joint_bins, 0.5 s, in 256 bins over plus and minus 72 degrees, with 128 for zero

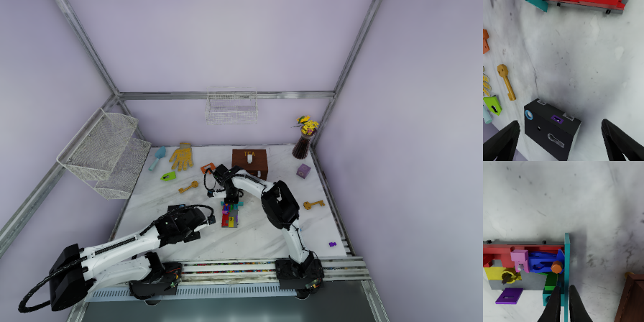R joints 43 122 97 -61 -4 -46, 305 -5 58, 0 10 -99, 100 -3 0, 8. L joints -53 63 36 -43 -25 28, 190 163 93, 53 -2 -85, -83 -23 -51, 86. Camera -109 -49 904, 63 -2 -78, -3 -100 0

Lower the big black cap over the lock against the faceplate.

151 105 125 107 157 176 31 171 148 148 109 147 115 255
